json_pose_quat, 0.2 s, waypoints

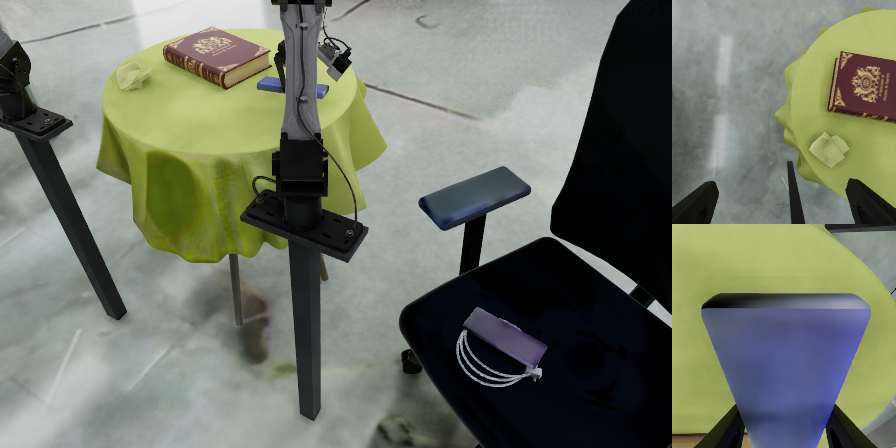R 321 -140 64, -22 14 -97, -96 -22 18, 58. L 275 387 318, 50 -1 -87, -2 -100 0, 92. Camera -530 -669 608, 64 31 -70, 45 -89 2
{"right": {"position": [0.321, -0.140, 0.064], "rotation": [0.015, 0.770, -0.625, -0.129], "gripper": 0.058}, "left": {"position": [0.275, 0.387, 0.318], "rotation": [0.005, 0.966, -0.009, 0.257], "gripper": 0.092}}

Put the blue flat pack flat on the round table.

{"right": {"position": [0.322, -0.131, 0.034], "rotation": [0.020, 0.753, -0.642, -0.143], "gripper": 0.044}}
